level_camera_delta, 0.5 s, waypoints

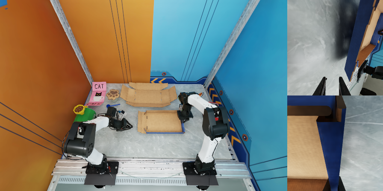R 291 819 417, 0 97 -23, 100 0 -1, 9. L -103 828 381, 77 63 9, 63 -77 3, 20. Camera 882, 0 77 64, 100 0 0

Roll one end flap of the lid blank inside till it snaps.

R499521482488499499491 L505507516507497501499
